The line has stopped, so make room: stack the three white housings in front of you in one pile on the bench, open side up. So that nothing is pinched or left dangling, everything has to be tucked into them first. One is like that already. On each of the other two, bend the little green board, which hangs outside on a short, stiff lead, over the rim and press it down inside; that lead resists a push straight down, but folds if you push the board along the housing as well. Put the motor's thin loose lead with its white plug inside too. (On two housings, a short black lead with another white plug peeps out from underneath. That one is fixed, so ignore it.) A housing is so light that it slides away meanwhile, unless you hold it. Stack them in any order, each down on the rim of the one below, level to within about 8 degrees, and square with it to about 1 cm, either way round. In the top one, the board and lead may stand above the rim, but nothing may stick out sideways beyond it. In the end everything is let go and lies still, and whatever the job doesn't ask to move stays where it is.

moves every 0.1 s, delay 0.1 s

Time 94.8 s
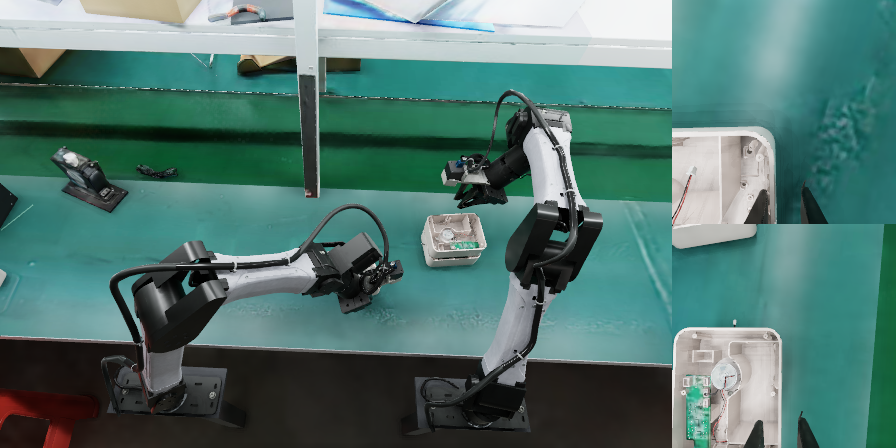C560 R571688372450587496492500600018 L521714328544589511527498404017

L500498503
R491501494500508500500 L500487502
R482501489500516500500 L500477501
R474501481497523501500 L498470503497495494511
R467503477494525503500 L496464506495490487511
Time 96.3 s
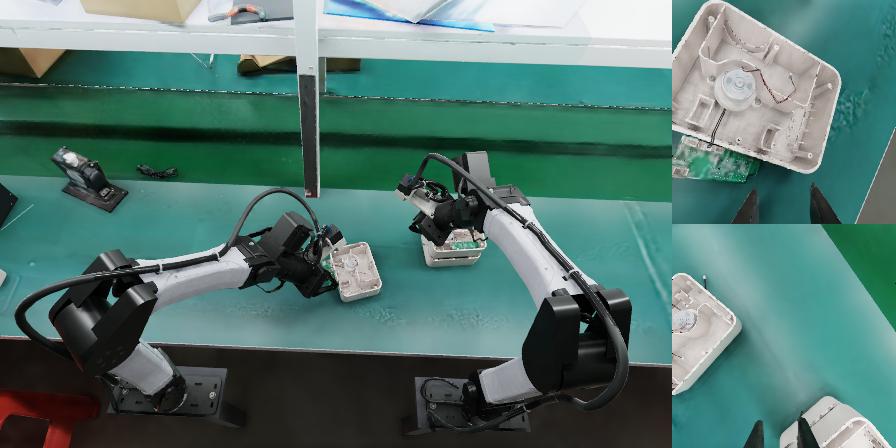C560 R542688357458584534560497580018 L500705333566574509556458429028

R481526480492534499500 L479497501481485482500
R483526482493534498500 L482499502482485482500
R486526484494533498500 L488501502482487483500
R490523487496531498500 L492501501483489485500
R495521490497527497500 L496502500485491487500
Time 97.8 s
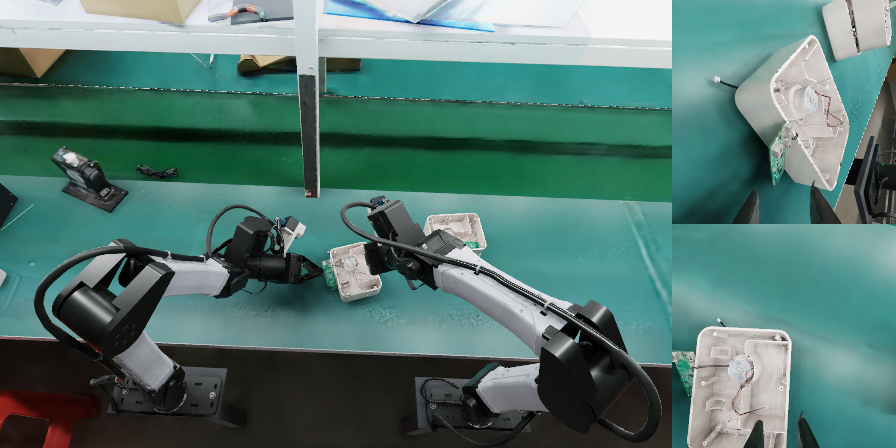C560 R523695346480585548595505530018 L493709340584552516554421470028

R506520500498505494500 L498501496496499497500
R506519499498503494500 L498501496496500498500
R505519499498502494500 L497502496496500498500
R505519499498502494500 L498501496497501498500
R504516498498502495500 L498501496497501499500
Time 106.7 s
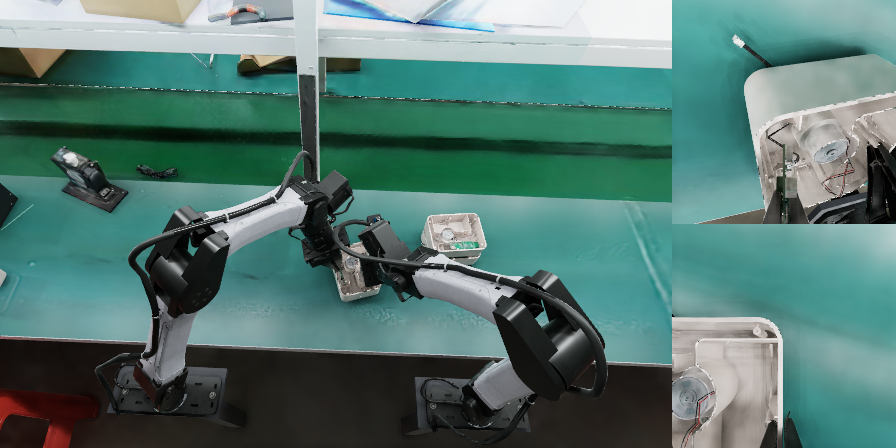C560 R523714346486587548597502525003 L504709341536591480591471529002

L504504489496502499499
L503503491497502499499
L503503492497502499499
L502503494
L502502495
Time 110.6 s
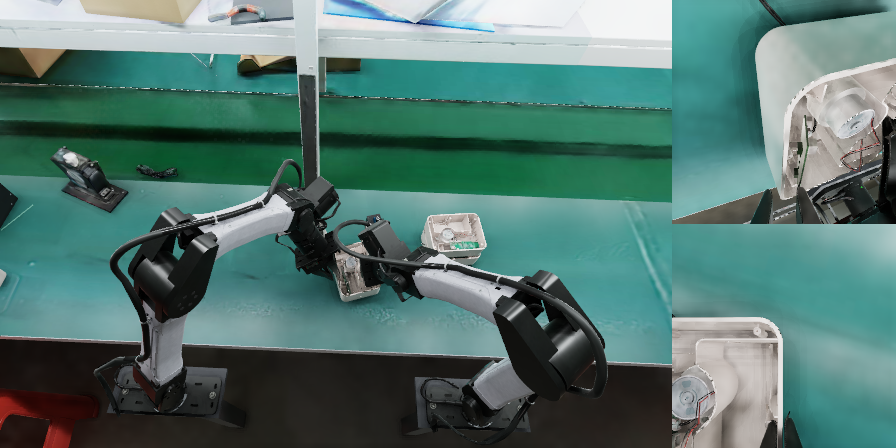C560 R523714347486587548597501526003 L502709337546585474588462530012

L511485508505502495500
L511486507504502495500
L511486507504502495500
L510488505503502496500
L507492501502501497500
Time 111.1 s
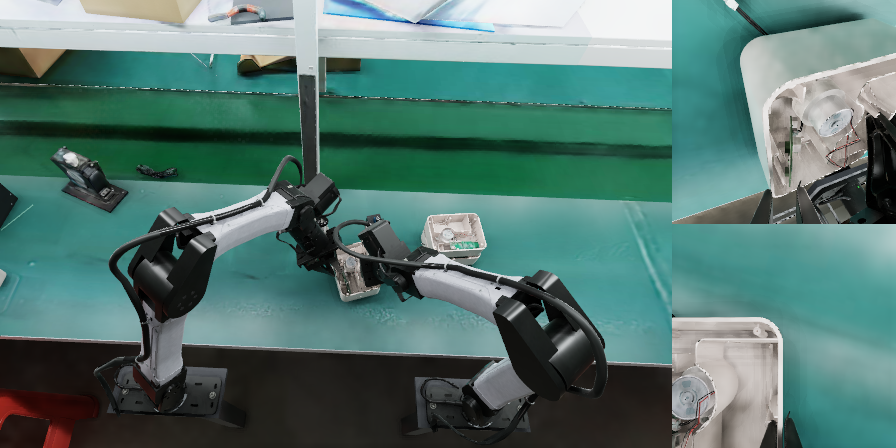C560 R523714347486587548597501526003 L503706339547585476587459528012

L504496499
L502499497
L502501497
L501501498
L501501498
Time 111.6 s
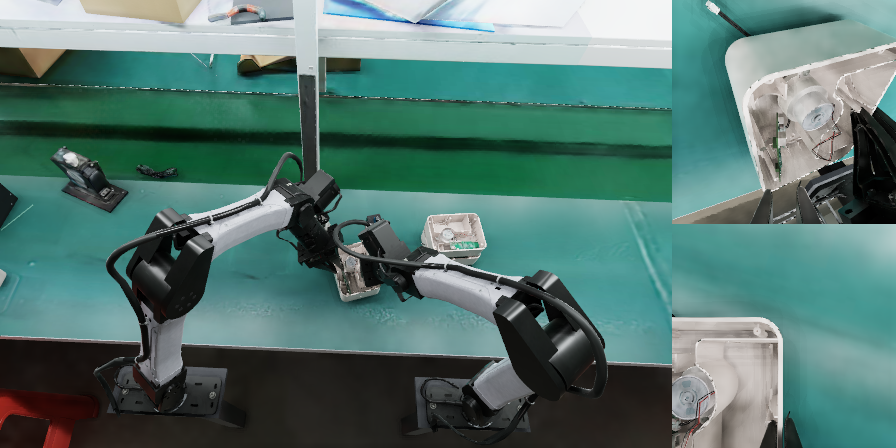C560 R523714347486587548597502526003 L504705339549584477586458527012

L501502499
L501502499
L500502499
L500502499
L500502499
L500502498
L500502499
L487495502504498496527
L474488504508495491527
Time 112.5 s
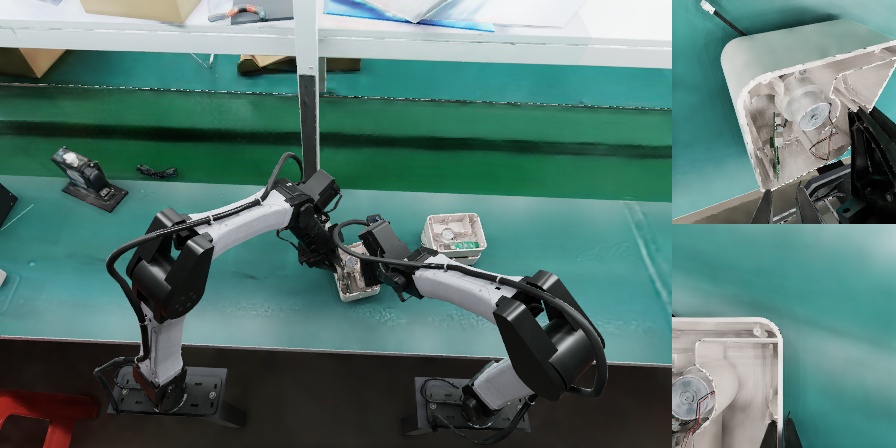C560 R523714346486587548597502526003 L504705339550584479586455526025

L473485503507495491513
R502485502500497499498 L473486507510493489500
R504470503501494499498 L476495506512493487500
R502470504502494500498 L479502500506495492500
R501459512505489503497 L482505498504494493500
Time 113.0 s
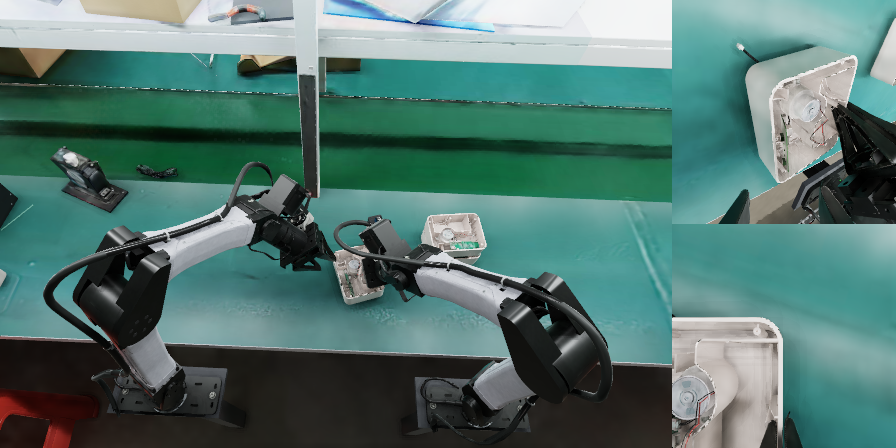C560 R527713343490590543596497528003 L495700340565576496574437524038

R499447519506485506497 L488508499506494491500
R497440521507483508497 L486509498506493492500
R494432528510479511497 L485512498506492491500
R495430529510475511497 L486515499507491489500
R494440524510479510497 L487515498503492492500
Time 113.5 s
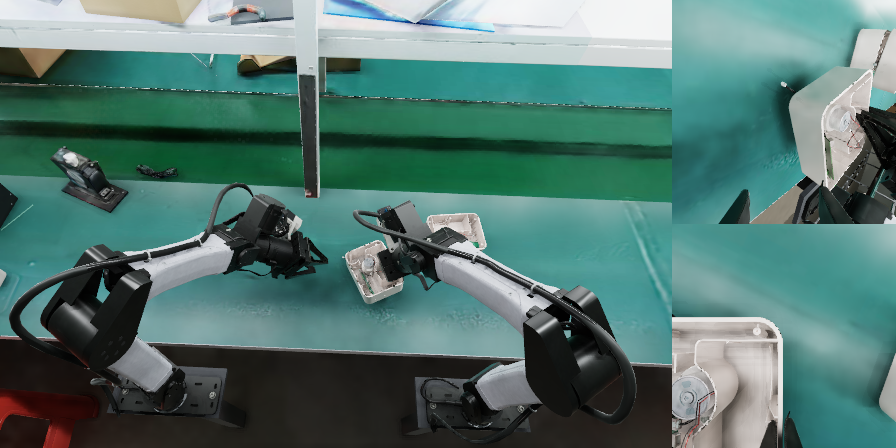C560 R535703346487592536591497542003 L493702341577562513560422515038

R494445524511476510498 L489523498501492493500
R498447522510473510497 L492526502504491491500
R505447526510471510498 L491525501500493495500
R506448529511469510497 L489527497493494501500
R507456530511467510497 L491518501494496503500
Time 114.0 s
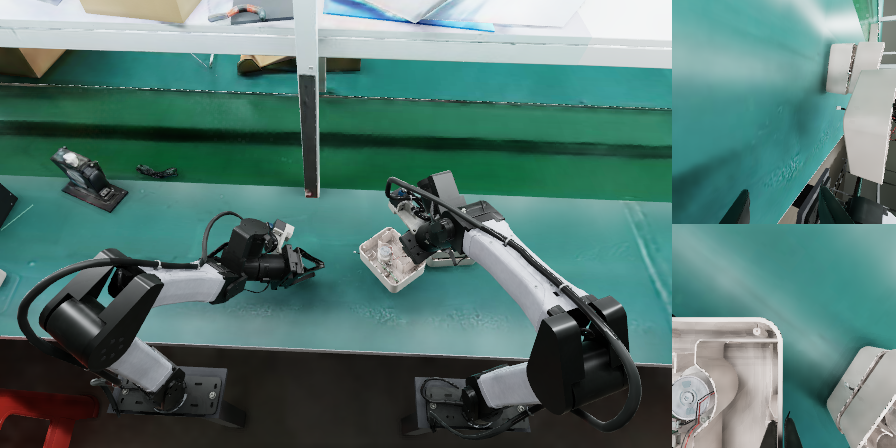C560 R541693350476592531579500561003 L492707340583551522550414512038

R509464530510466509498 L494511505496496502500
R509469529511466509498 L494511505497497502500
R509470529512466509497 L494511505497497502500
R511472530513466509498 L495509504498497502500
R513475531514467509498 L497505502
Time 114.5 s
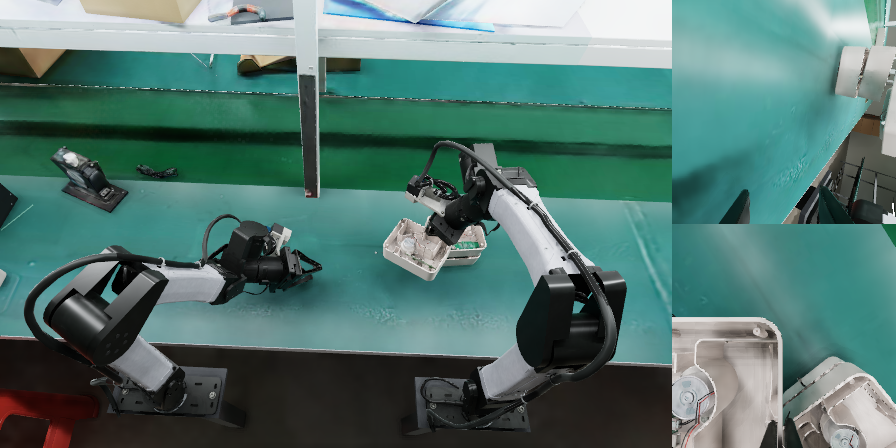C560 R553689356463592515552507585003 L491709340582553522550415516038

R515478533514468509498 L498503502
R517479533514468509497 L498503501
R516480533514470509498 L498502501
R514481531515473508497 L499502500
R511482528515477507498
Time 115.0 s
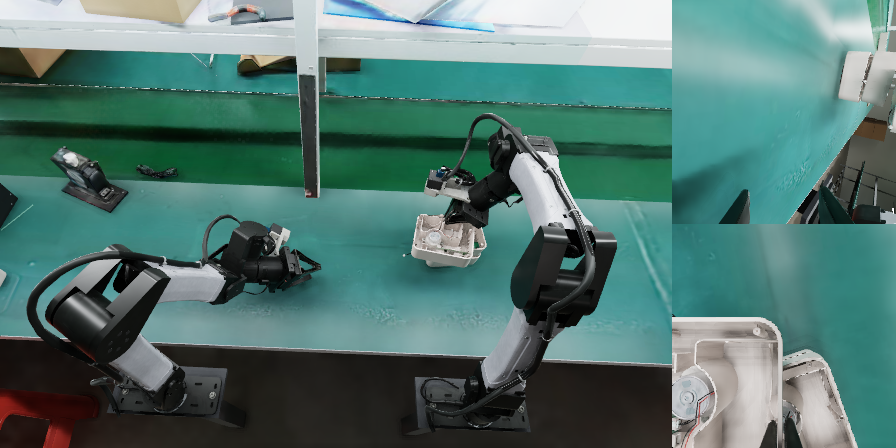C560 R563690361456590501523510597003 L490710341581553523551415517038

R504481523515484507497
R503482521513488507498
R503482519511490507498
R504483520510491506498
R504485520510492506498
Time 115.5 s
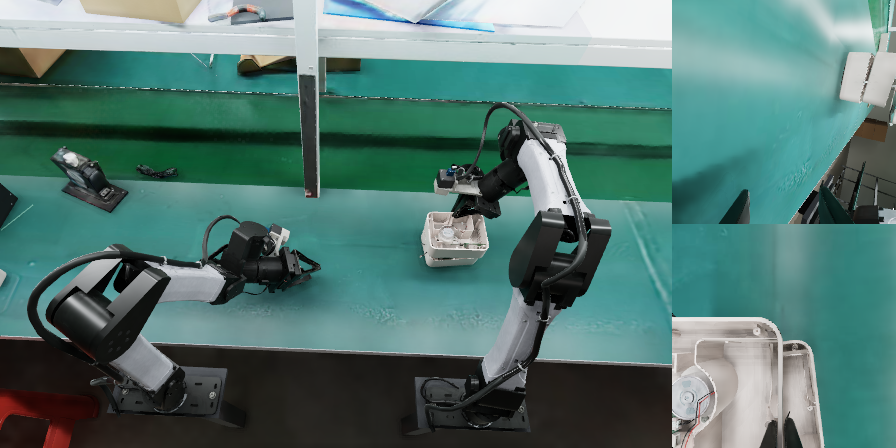C560 R568690365454589496504507600003 L490710340581553523551415517038

R503485519510493505498
R503485518510494505498
R504485518510494505498
R503485516509496505498
R500486515509497504498
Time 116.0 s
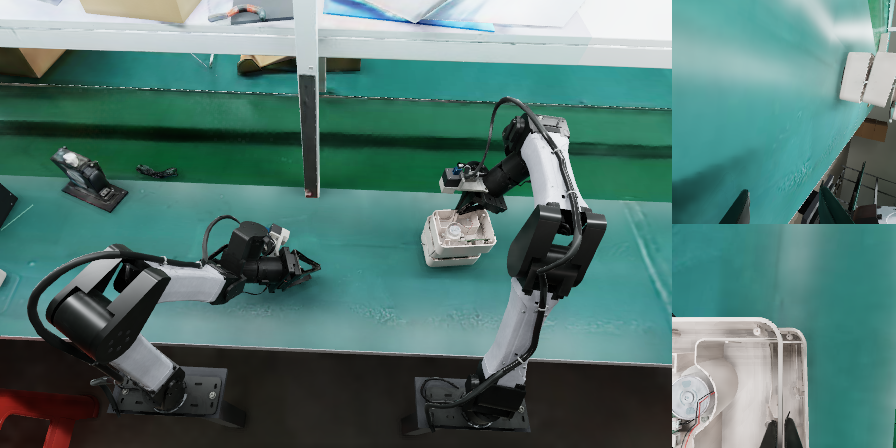C560 R571690367453588492494505600003 L490710340581553523551415517038

R498485513509499504498
R497485513508500504497
R497485513508501504498
R497485513508501504498
R497487510506501504498
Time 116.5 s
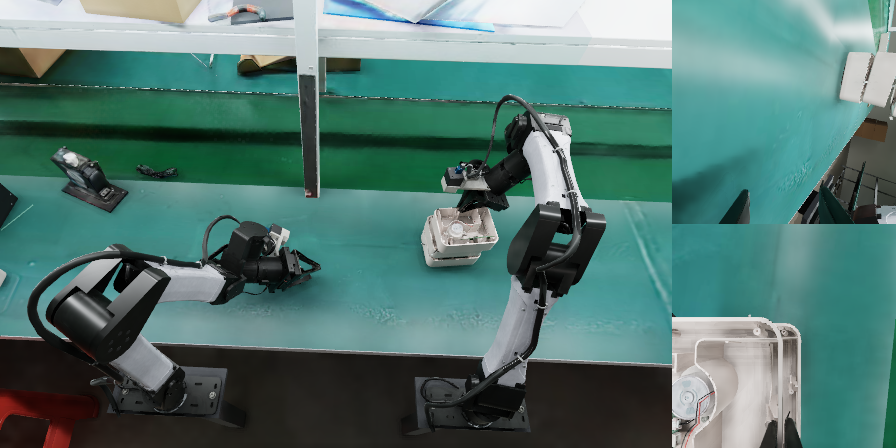C560 R572689368453588494492503600003 L490710340581553523551415517038

R498490507505501503498
R498494504503501502497
R499497502
R499498501
hold
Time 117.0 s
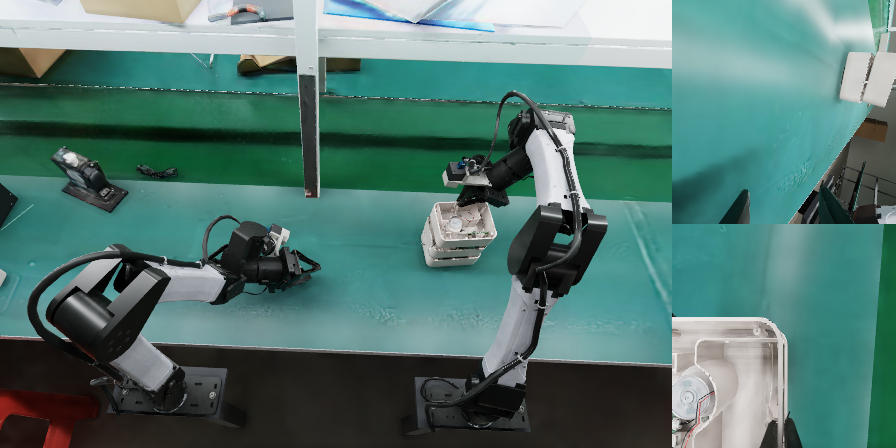C560 R571687370450586497493499600003 L490710340581553523551415517038

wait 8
R500503501500499500498
R499507502
R499510503
R499513501
R498515497497499500498
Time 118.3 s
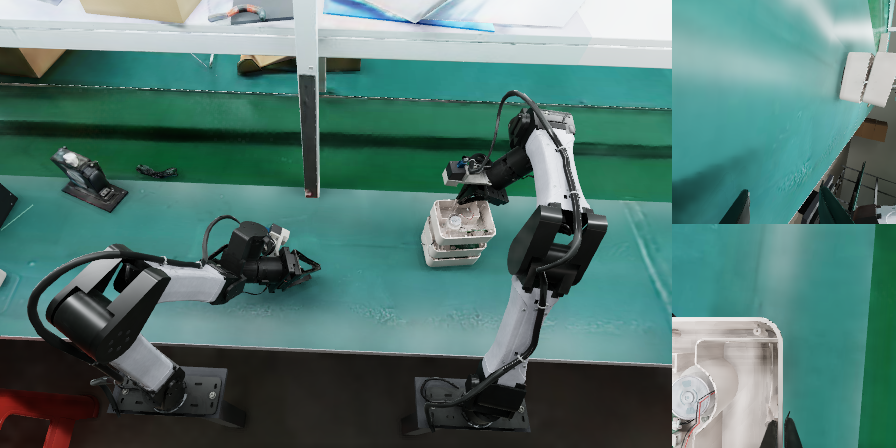C560 R571687372450587501493495600003 L490710340581553523551415517038

R498518495496499501498
R498515495496499501497
R498511495497498500498
R498509495497499500498
R498509495497499500497
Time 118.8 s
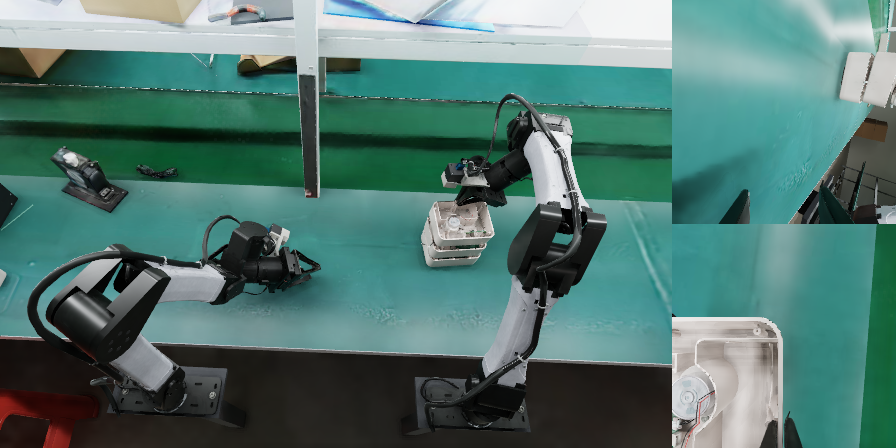C560 R571689372450587500493495600003 L490710340581553523551415517038

R498509495497499500498
R498509495497499500497
R499508495497499500516
R500506497498499500516
R501505498498499500511
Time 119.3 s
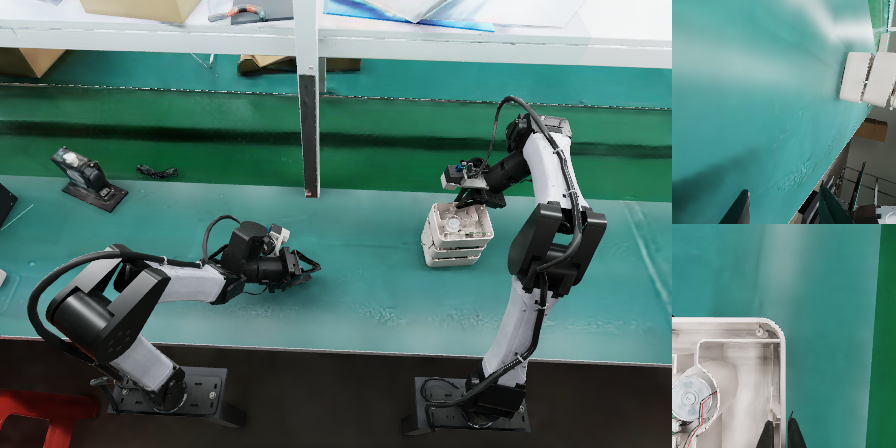C560 R571690371449586499493497600012 L490710340581553523551415517038

R501503500
R501503500
R501503501
R501503501
R501503501
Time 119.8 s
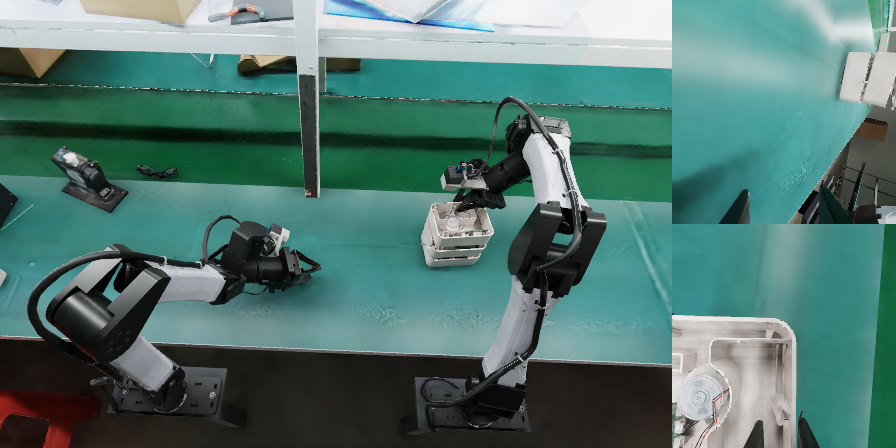C560 R571691371449586498492497600018 L490710340581553523551415517038

R501494501501500499500
R500484501
R501471502506500500500
R501463504511500500500
R503460501514500500519
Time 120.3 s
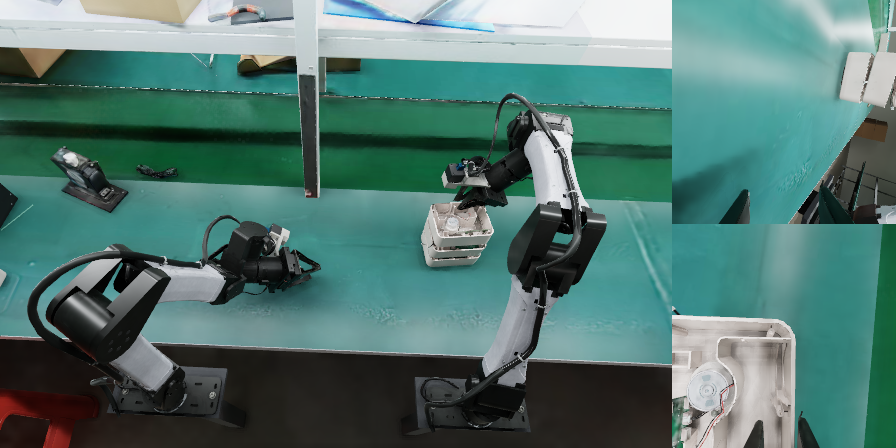C560 R571688372450586499491496600018 L490710340581553523551415517038

R504452499516500500519
R507446498519501500509
R509446498519501501500
R505459498514500501500
R501472499510500501500
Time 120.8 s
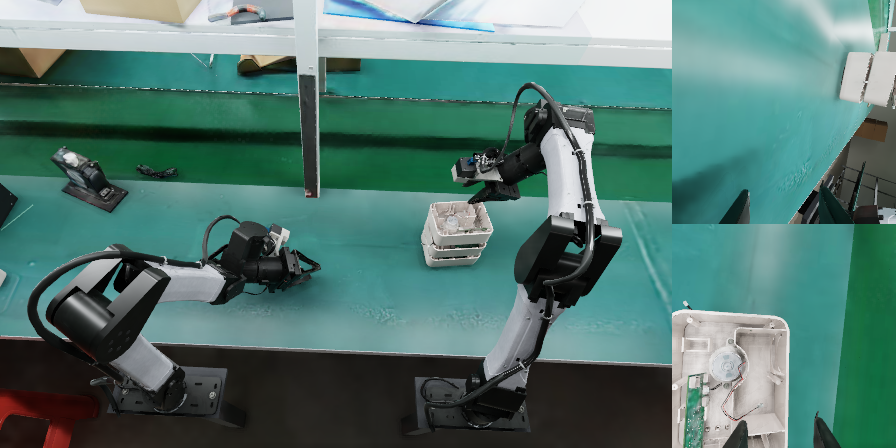C560 R574676371451586512491482598036 L490710340581553523551415517038

R498480500507500501500
R498481499506500502500
R498481499506500502500
R498481499506500502500
R499482499506501501500
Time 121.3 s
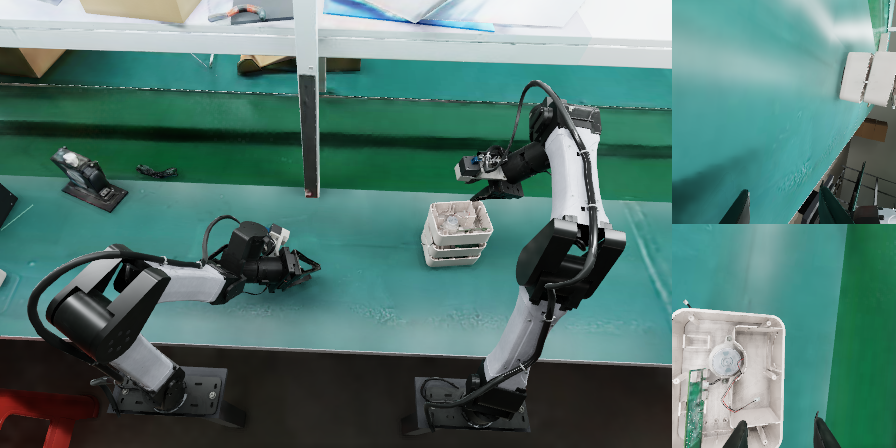C560 R574675371450586513491480597036 L490710340581553523551415517038

R500486499504501500500
R500493500
hold
R501503501
R501503501
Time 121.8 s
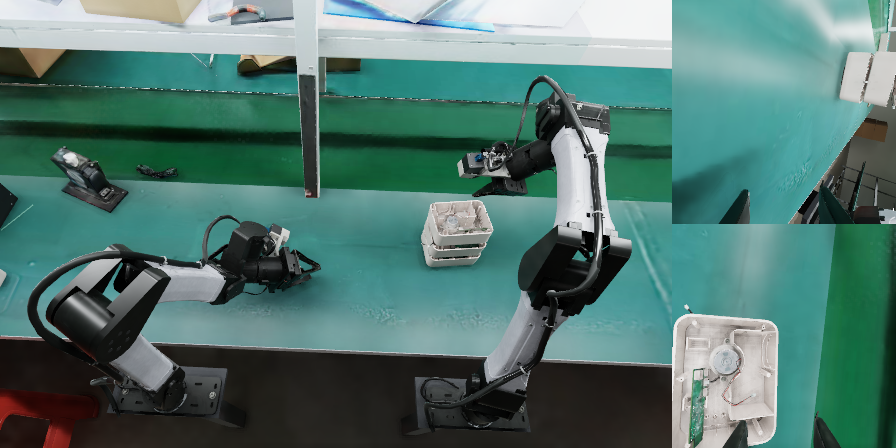C560 R574670371450585518491475596036 L490710340581553523551415517038

R501503501
R501503501
R501503501
R501503500
R500503500
R500503500
R500503500
R500503500
R500503500
R500503500
R500503500
R500503500
R500503500
R500502500
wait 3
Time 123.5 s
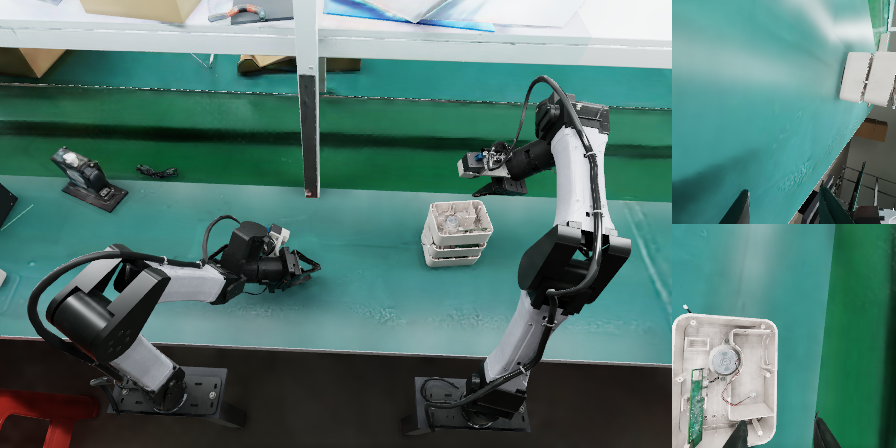C560 R574671371450585517492476597036 L490710340581553523551415517038

done
